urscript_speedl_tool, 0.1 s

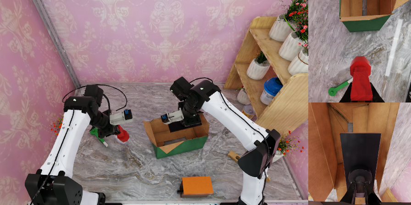R 136 671 440, -2 97 24, -24 -24 94, 16. L -157 669 386, 39 91 17, 24 7 -97, 22. Camera 891, 0 78 62, 100 0 0

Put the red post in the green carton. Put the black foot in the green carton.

speedl(in_tool([-0.011, -0.019, 0.083, 0.31, -0.05, -0.02]), a=5) # right
rq_move(255) # right
speedl(in_tool([0.000, 0.000, 0.000, 0.00, 0.00, 0.00]), a=5) # left
rq_move(224) # left
